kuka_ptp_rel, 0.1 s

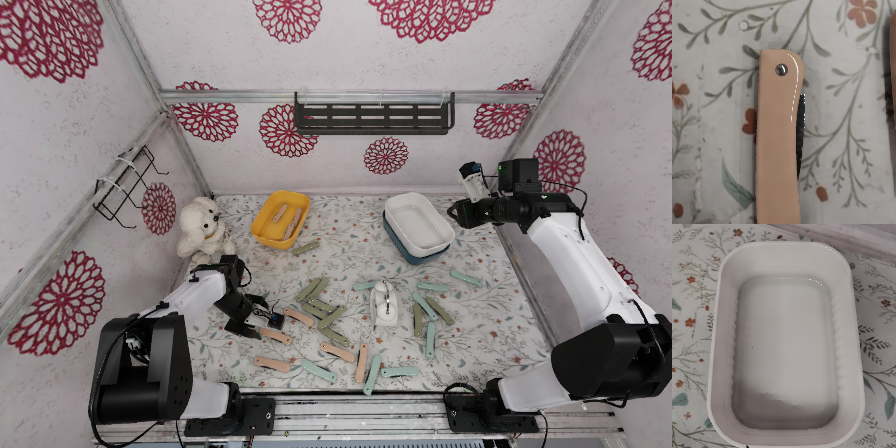R joints 0 90 90 -47 -15 -15, 423 -263 272, 65 25 -71, 35 -94 0, 35. L joints 2 85 48 -58 18 113, 196 262 46, -11 -32 -94, -94 34 0, 45. Camera -58 64 792, 64 -1 -77, -1 -100 1

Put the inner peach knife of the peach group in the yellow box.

R: GRIP(35.0)
L: PTP_REL {A1 -0.18, A2 0.42, A3 -0.82, A4 0.91, A5 0.03, A6 -0.19}
L: GRIP(45.5)
